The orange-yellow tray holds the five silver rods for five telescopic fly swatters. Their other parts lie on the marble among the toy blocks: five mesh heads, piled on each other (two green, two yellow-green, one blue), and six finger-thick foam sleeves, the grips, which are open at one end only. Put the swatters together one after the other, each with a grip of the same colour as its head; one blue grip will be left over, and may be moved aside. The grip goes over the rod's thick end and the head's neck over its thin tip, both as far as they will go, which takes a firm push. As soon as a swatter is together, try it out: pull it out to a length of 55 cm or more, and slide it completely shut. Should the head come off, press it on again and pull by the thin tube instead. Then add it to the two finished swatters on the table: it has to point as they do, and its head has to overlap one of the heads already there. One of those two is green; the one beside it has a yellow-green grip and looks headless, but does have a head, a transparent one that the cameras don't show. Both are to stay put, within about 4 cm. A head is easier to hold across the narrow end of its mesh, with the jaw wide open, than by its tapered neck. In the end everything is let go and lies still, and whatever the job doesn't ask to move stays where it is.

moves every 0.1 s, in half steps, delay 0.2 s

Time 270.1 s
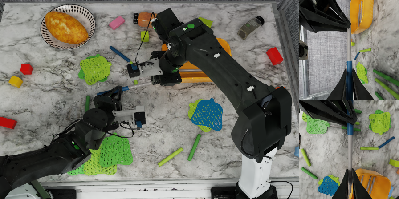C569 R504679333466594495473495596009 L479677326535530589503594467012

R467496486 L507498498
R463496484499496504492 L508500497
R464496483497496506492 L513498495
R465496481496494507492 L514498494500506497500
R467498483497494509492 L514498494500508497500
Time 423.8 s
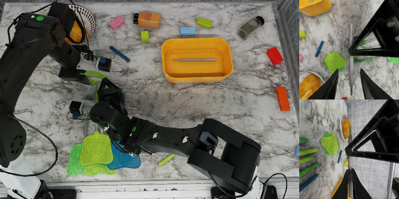C569 R468677335473528592505405530009 L455676336533594497479504402031

R501506499 L493512499500500500491
L496508502501502501492
L494504503501502501492
R497496500 L493502502501502501492
R497496500 L492502503
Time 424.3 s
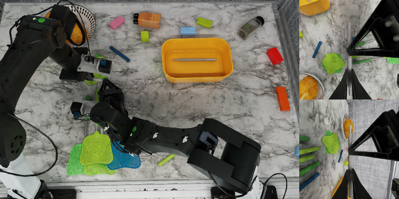C569 R468678335473529592503405531009 L456678335534594495479502402008

L493502502
L493502502
L493502502
L494502503
L494502503
L496502502
L496502502
L496502502
L496502502
L496502502
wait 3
L497502500501500501514
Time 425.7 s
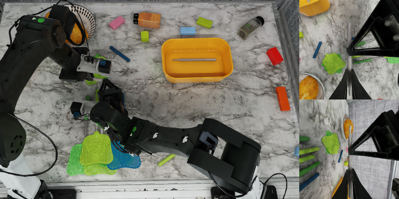C569 R468678335473529592503405531009 L456678335535594495478503402008

L497504500501500501508
L499506501500498500506
R503504500 L510500498498496496500
R503508500 L515498498497496494500
R503508500 L515496495497494494500
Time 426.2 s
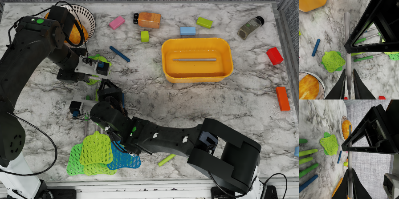C569 R468677335472527592505405530009 L453680336531595496476504403017

R504508498 L515494495497494494500
R503508500 L515494495497494494500
R503508500 L517494494495494493500
R503506500 L515494495495494493500
L513494495497496494500
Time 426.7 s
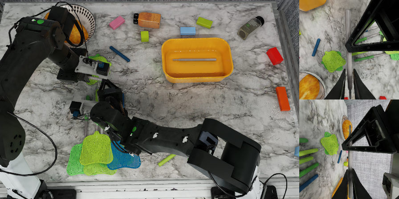C569 R468677335472528592504405530009 L453680336531595497477504403017

L511494497497498494500
L508494497
L508494497
L506496497
L503496497
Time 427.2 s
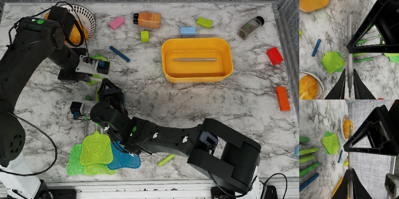C569 R468678335473528592504405531009 L454680336533594496479503402017

hold
hold
hold
L500496503
L500498503
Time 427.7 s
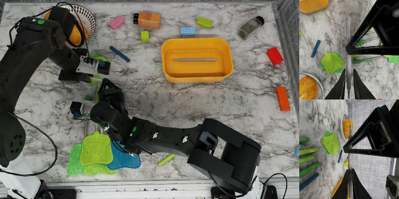C569 R468678335473528592504405530009 L454680335533594495479502402017

hold
hold
hold
L499500501501500501483
L499500501501500501483
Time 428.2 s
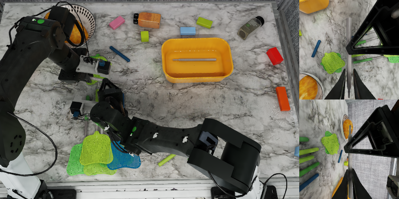C569 R468678335473528592504405531009 L454679336534594495479503402017

L500500500500500500492
L500500500500500500492
L500500500500500500492
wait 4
R500500500500500500526
R500500500500500500526
R500500500500500500520
hold
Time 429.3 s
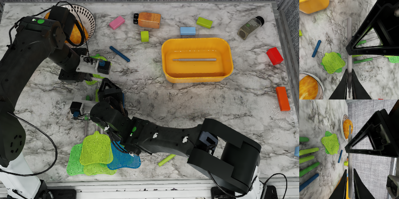C569 R468678335473528592504405531033 L455679336534594496479503402009

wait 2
R502496489
R506494479
R524490451493498502500
R535486424489492503500
R561490401468478505500
R578496398448466509500
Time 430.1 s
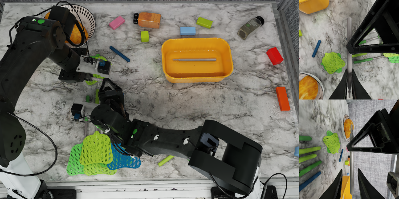C569 R471678330472531591503406533034 L455679336534594496479503402009

R599524396421450506500
R609552391402436499500
R617582382388428486500
R615600361379418478500
R616608337377414468500
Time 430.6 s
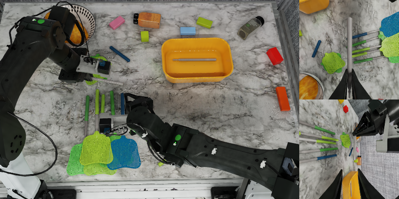C569 R490674317450557565499424565034 L455679336534594496479503402009

R619604321378412464500
R614580322396420469500
R610568332410430474500
R592554354431446480500
R572536381447460486500
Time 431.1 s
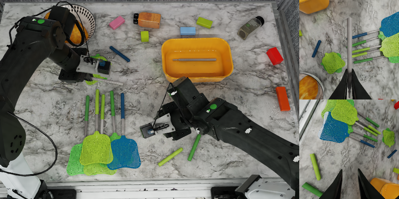C569 R512692299453588500458478588034 L455679336534594496479503402009

R546520409463472493500
R530512430470482497500
R520508443474488498500
R518508451477492498500
R517508453477494498500
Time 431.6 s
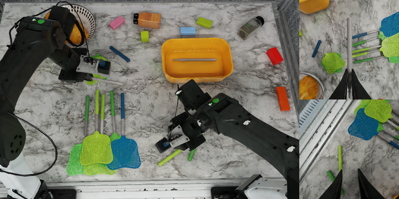C569 R519696290459589482445492583034 L455679336534594496479503402009

R517508456477494498500
R514506461480496498500
R509502473486496498500
R505500483493498499500
R503500491
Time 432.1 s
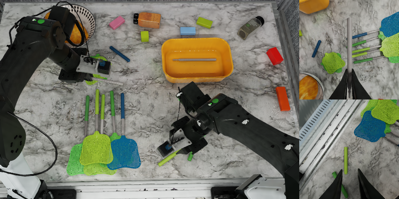C569 R520697285460588473443499582034 L455679336534594496479503402009

hold
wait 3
R496508499
R490518493
R478538488503504500500
R465552481503506500500
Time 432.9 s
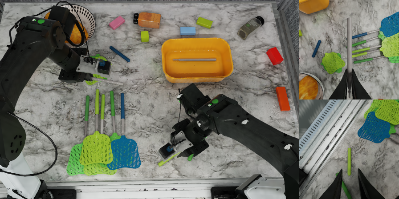C569 R521698283461587471442502582034 L455679336534594496479503402009

R463556487504508501500
R462554497506510503500
R466544510507510504500
R471536517509508505500
R477526519507508504500
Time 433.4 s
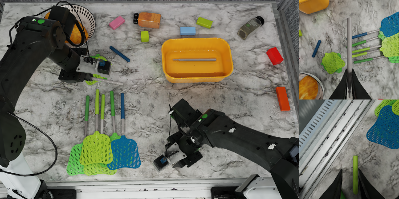C569 R517708276462587469443504582034 L455679336534594496479503402009

R483522512506506503500
R485512513507504501500
R488508510507504501500
R493508510
R495508509
